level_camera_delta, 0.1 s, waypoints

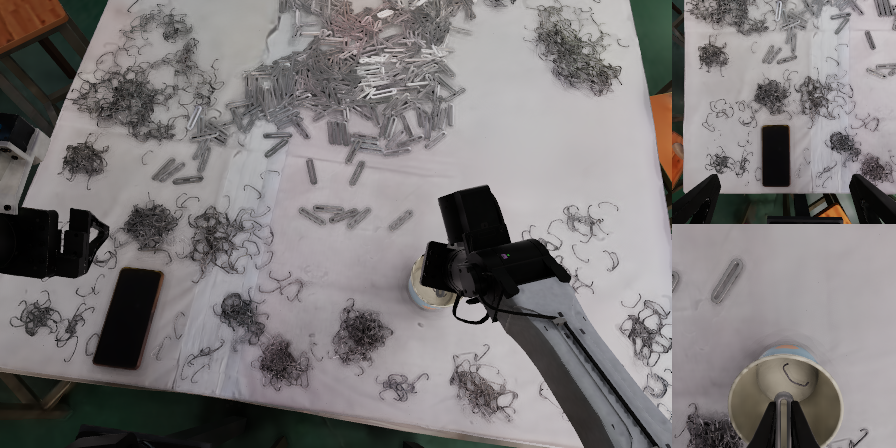R 183 668 177, 1 96 27, 98 5 -21, 12. L -308 462 169, 5 89 45, 99 1 -13, 95. Camera 761, 1 93 35, 100 -1 0

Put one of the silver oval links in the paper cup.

R500546500487500497496 L500500500
